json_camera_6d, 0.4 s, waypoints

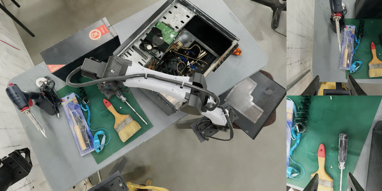R -138 -28 692, -24 18 95, 71 -64 30, 47. L -358 175 457, -26 -20 95, 84 -52 12, 45. Camera 796, 0 -20 -98
{"right": {"position": [-0.138, -0.028, 0.692], "rotation": [-0.659, -0.751, -0.026, 0.712, -0.635, 0.298], "gripper": 0.047}, "left": {"position": [-0.358, 0.175, 0.457], "rotation": [-0.470, -0.829, -0.304, 0.845, -0.522, 0.117], "gripper": 0.045}}

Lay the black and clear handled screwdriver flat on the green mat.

{"right": {"position": [-0.136, -0.025, 0.668], "rotation": [-0.653, -0.755, -0.055, 0.705, -0.633, 0.320], "gripper": 0.048}, "left": {"position": [-0.358, 0.175, 0.457], "rotation": [-0.469, -0.829, -0.305, 0.845, -0.522, 0.117], "gripper": 0.046}}
